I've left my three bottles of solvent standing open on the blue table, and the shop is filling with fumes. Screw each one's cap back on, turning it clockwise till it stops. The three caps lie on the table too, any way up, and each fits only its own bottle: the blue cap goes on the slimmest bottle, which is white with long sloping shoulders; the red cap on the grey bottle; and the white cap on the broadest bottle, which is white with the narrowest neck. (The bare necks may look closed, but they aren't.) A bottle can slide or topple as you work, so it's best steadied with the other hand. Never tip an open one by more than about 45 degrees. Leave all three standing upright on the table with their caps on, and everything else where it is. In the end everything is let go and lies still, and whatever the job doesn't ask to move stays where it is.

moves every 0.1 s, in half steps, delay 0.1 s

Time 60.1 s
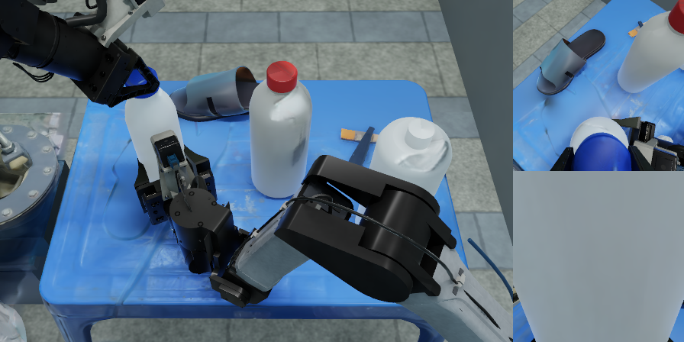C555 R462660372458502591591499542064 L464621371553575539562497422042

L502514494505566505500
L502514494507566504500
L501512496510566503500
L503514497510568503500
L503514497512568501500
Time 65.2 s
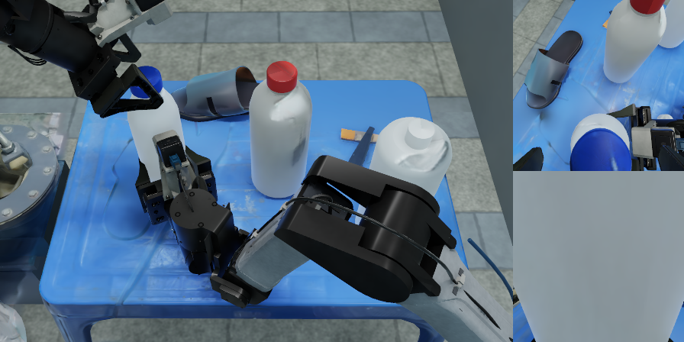C555 R462660372459502591591501541064 L465621370558577527542500409088

hold
hold
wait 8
L500500500501502498495
L500500500501502498495
L501500498500502500490
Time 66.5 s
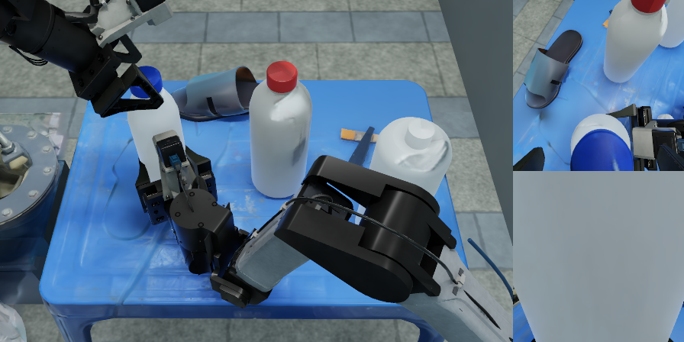C555 R462660372459502591591501541064 L465621370558577527542500409085

L500498500500500500490
L500498500501500498490
L500498500501500498490
L501498498500500500490
L501498498500500500490
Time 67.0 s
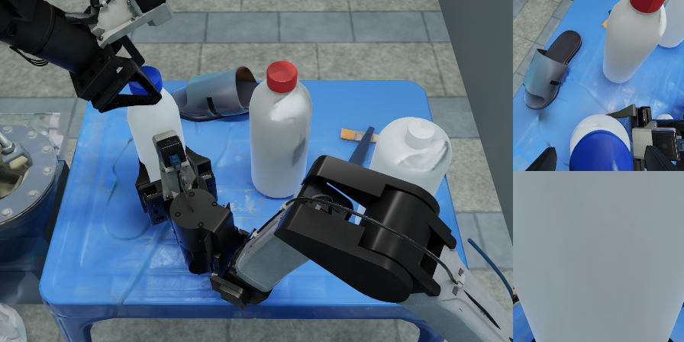C555 R462660372459502591591501541064 L465622370559577526541500409066

L500498500500500500490
L500498500500500500490
L500498500500500500490
L500498500500500500490
L500498500500500500490
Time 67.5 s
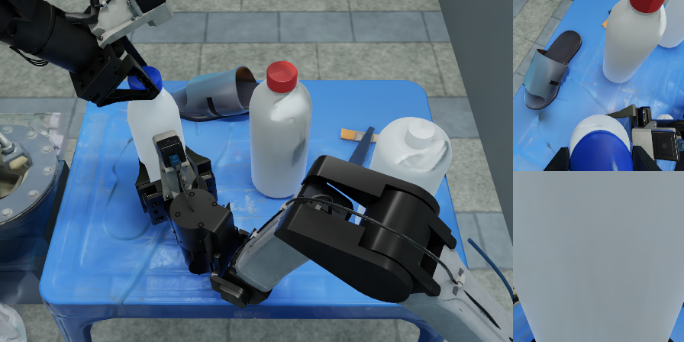C555 R462660372459502591591501541064 L465622370559576526541499409049

L500498500500500500490
L500498500500500500490
L500498500500500500495
L500498500500500500495
L501504498500512500495
